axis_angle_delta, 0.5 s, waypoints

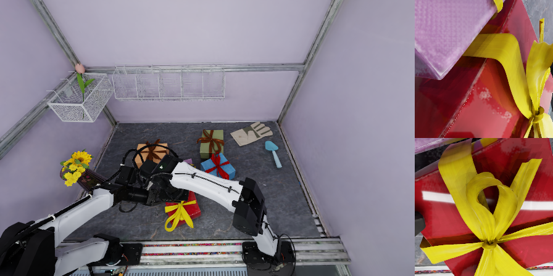R 169 55 142, 0 2 -100, -7 -100 -2, 0. L 188 120 84, 3 -81 -58, -33 -55 76, 0. Camera -52 -64 791, 64 0 -77, -1 -100 -1

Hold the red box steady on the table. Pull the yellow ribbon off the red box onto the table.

right position: -0.5 -0.5 -4.0; rotation: -0.33 0.09 -0.94 7.0; gripper: 4.0
left position: 0.1 1.1 -1.8; rotation: 0.90 0.15 0.40 5.9
